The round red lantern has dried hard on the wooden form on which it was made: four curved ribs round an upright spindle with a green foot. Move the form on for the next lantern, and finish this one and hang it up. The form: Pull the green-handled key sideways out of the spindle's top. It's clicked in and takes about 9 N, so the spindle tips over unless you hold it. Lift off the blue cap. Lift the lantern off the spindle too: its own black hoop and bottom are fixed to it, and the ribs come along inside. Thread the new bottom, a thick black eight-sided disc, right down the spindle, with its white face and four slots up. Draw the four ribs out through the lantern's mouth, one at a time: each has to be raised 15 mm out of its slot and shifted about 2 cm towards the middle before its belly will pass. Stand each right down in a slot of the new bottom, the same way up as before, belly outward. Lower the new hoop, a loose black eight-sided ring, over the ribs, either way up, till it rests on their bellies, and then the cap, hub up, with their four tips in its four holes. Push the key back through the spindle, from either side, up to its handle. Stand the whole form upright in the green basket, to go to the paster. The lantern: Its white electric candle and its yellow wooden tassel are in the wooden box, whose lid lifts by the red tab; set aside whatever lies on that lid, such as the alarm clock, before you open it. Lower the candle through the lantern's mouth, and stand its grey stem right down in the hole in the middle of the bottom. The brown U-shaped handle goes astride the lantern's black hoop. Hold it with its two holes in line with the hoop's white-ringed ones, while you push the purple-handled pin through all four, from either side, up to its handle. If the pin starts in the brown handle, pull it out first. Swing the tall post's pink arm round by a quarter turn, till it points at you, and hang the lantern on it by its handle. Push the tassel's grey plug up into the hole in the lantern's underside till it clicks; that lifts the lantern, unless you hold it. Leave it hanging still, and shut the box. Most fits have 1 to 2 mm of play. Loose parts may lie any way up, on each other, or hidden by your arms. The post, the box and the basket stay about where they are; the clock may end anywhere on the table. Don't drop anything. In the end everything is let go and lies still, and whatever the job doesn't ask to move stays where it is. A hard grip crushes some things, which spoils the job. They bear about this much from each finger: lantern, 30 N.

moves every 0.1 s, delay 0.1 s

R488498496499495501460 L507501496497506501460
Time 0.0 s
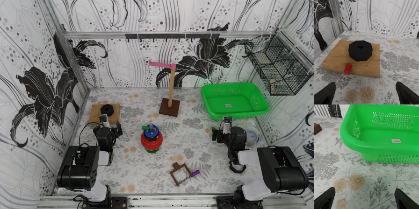C551 R592714383498546589600496504092 L433706385483532593598498518091

R476496492498489501460 L514503491494511501460
R465489488498484502460 L519499486493516502460
R456483486499481502480 L521494484493518502478
R456483486499481502490 L522495483493519502488
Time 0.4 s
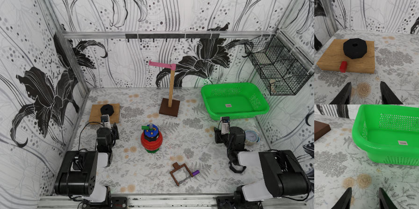C551 R586712381491547588599496512038 L437705383491535593600499510038

R456485486499480502500 L523496483492519502500
R457484487499480502500 L523497482491519502500
R456480489500480502500 L522496483492519502500
R455474490502480503500 L522491484494519502500
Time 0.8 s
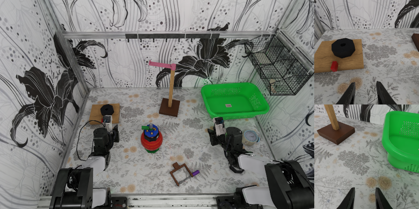C551 R573707377474547585595499530033 L442702378506539592600501493031

R454473490502480503500 L522487486495519502500
R456474489502480503500 L523483487496519502500
R456474489502480503500 L522482487496519502500
R456473489502480503500 L522482486496520502500
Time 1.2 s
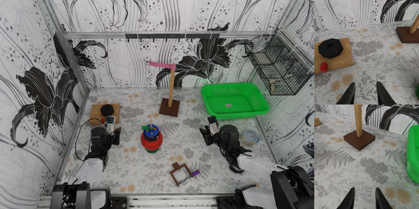C551 R560701374457544579588500548033 L448698373521544588597502476031

R456472489502481503500 L522483485496519502500
R456471488503480503500 L522483484496520502500
R456471487503480503500 L523482483496520502500
R457472487503480503500 L522481483497519501500
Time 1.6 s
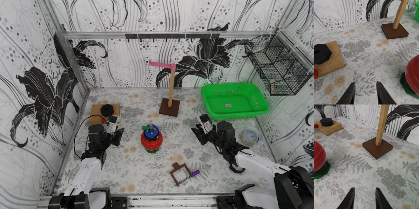C551 R548694371442541570578502563033 L454694370534547581591503460031

R456472486503480503500 L522480482497519501500
R456473486502480502500 L523480481497520501500
R457477486501480502500 L522480482497520501500
R457477486501480502500 L523480481497520501500
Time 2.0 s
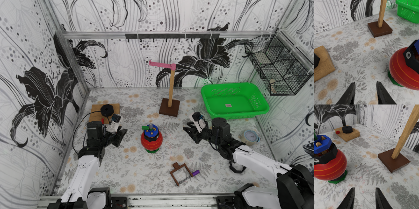C551 R533685368427536558563501578033 L460688365548551571582502443031

R457478486501480502500 L523481480497520501500
R458478485501480502500 L523482480497519501500
R458477485502480502500 L523482480496520501500
R460478485502481502500 L523483480496520501500
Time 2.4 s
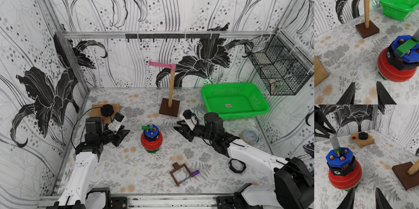C551 R522679365418534546550501587033 L464683362556553563573503432031

R463480485501482502500 L521485481496518500500
R471485487501485501500 L517488482496515500500
R477487489500488501500 L517488483496515499500
R480489490500489500500 L517486484497514499500
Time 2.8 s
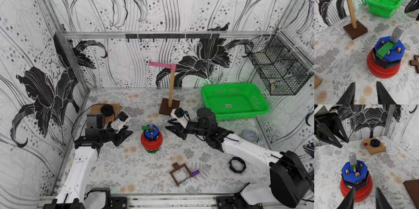C551 R512674363412532534536500593033 L469680358563557553563502422031

R482490492500490501500 L517484485498514499500
R484491492500492501500 L516485486498513499500
R487493493500493501500 L514487488498511499500
R490494494500494500500 L512488490498509498500
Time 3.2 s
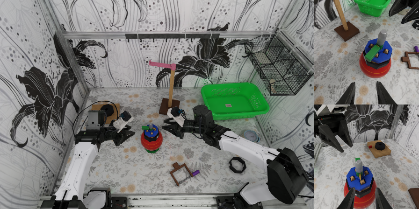C551 R507672361409531528530501595033 L472677356568559544553501415031

R492494495500495500500 L511487492499508498500
R494495496500496500500 L511485494500507498500
R495497496500497500500 L511484495500507498500
R495497496500497500500 L509487494500506498500
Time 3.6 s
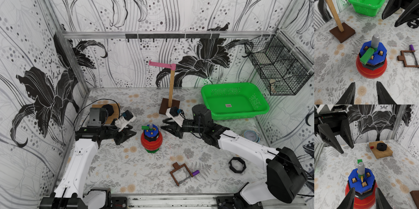C551 R507671361409531527528500596033 L474675355569560540550501413031

R495496496500497501500 L507490495500505497500
R496497497 L506493494500504497500
R497498498 L506493495500504497500
R499499499 L505493495499503497500
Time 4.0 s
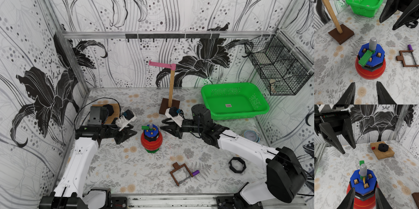C551 R506671360408531525526501596033 L475674355570559539548502412031

L505493495499503497500
L505493496500503498500
L503494498
L502497499
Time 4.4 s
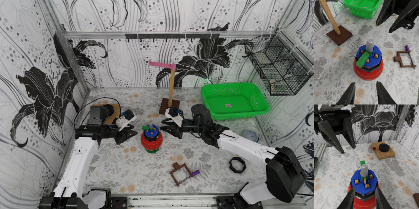C551 R506671360408531524526501597033 L476673354572558537545501411031

hold
hold
hold
R490501502
R481504505
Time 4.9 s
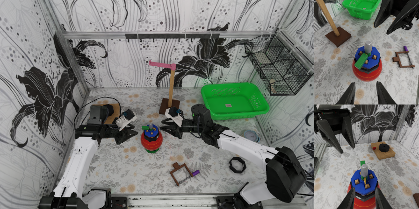C551 R505671360408531524526501597033 L476672354573558537545500411031

R475506507
R478508509
R483505510501504501500
R487502510501504501500
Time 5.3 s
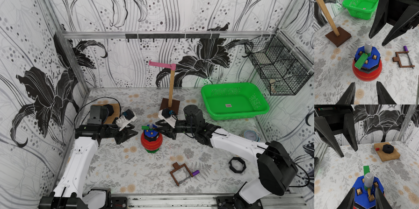C551 R498674360408532521522501597033 L476672354573558537545500411031

R489500510501504501500
R491500509501504501500
R491501508500503501500
R492503508500503500500
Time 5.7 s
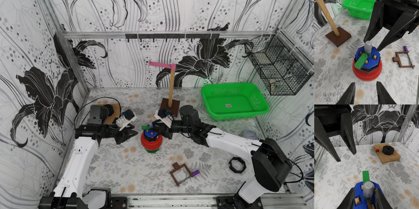C551 R494674361407531522523500597033 L476672354573558537545500411031

R492503508500503500500
R494502507500503500500
R496501506500503500500
R498500506500503501500
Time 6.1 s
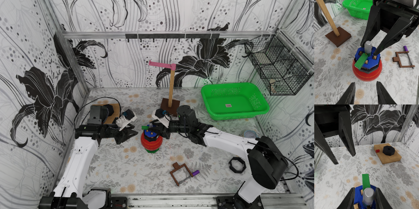C551 R492675361407531521523500597033 L476672354573558537545500411031

R499500506500503501500
R500501506500503500500
R500502505499503500500
R500502505499503500500
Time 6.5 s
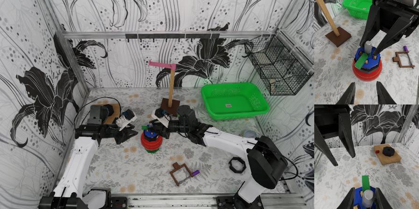C551 R491675362407531522523500597033 L476672354573558537545500411031

R500502504
R500501503
hold
hold
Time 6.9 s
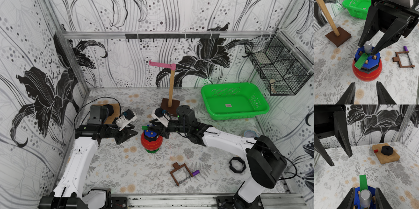C551 R491675363408531524525501597033 L476672354573558537545500411031

hold
hold
hold
R500500500500500500467
R500500500500500500467
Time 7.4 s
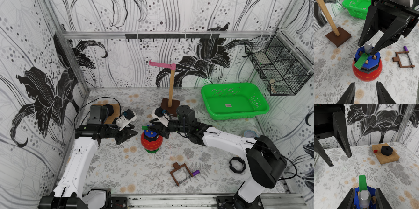C551 R491675363408531524525501597016 L476672354573558537545500411031

R500500500500500500485
R500500500500500500485
R500500500500500500485
R500501496500494499490
R500502493500488499490
R501503491500480499490
R501504488499474499490
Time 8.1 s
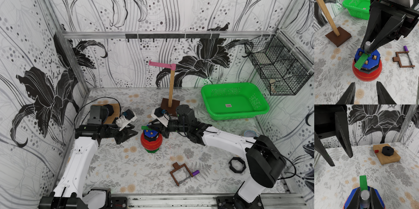C551 R491675363407531520521500598016 L476672354573558537545500411031

R503504487499471499490
R504505485499469499490
R504504485498470499490
R505504484498470500490
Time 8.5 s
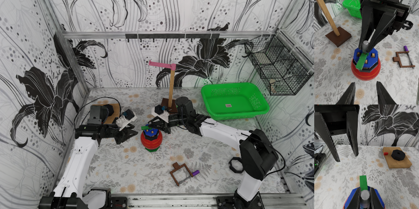C551 R491675364405532499499500600016 L476672354573558537545500411031

R505503486498476500490
R504502489498482500490
R503501490499487500490
R504501490498490500490
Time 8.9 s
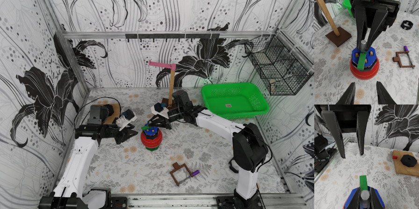C551 R490675364407532482480499598016 L476672354573558537545500411031

R505502490498493501490
R505501491497495501490
R505502491497495501490
R505502492497495501490
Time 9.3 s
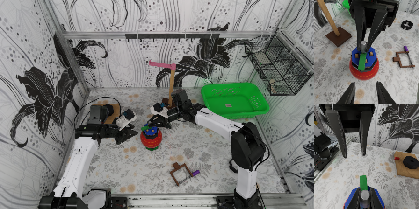C551 R490675364408532480478498597016 L476672354573558537545500411031

R505502492497496500490
R503502492496497500490
R502502494496498499490
R502502495496499499490
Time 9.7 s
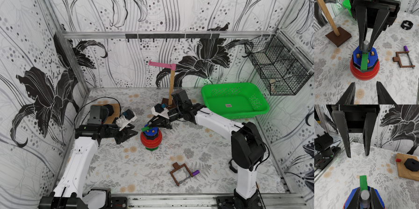C551 R491675363408531477475496597016 L476672354573558537545500411031

R502502496496499499490
R501502498497500499490
R501501498
hold
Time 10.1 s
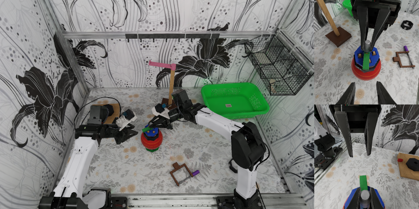C551 R492675362408531475474498596016 L476672354573558537545500411031

hold
hold
hold
hold
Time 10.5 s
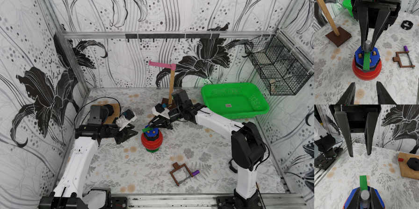C551 R492675362408531475474500597016 L476672354573558537545500411031

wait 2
L508504506501502499500
L516509511502504499500
L514509511501503499500
L514512510500502499500
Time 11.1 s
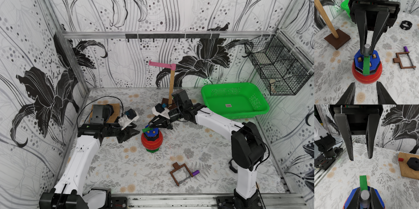C551 R492675362408531475474500597016 L480673356575557535541502409031

L512515508
L513517506
L511517505498500500500
L508515505
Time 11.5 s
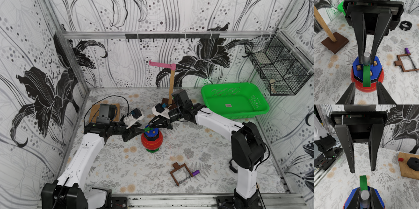C551 R492675362408531475474500597016 L484675358575556534539503408031

L507514504
L506515502
L505514501497499500500
L505514501497499500500
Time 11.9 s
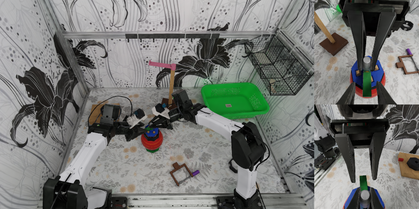C551 R492675362408531475474500597016 L487677359576556534539503408031

L504514501497499500500
L503513499497499500500
L500511499497499500500
L499510498497499500500
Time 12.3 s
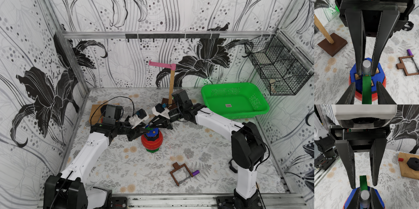C551 R492675362408531475474500597016 L488679360576556533538503408031

L499510498497499500500
L499510498497499500500
L499510498497499501500
L499508498497499501500
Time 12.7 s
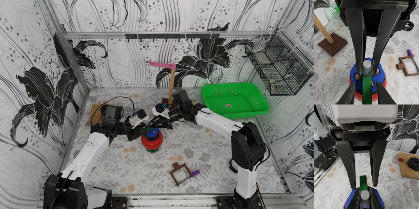C551 R492675362408531475474500597016 L488679360576556533539502408031

L499505499
L499503498
L500502499
hold
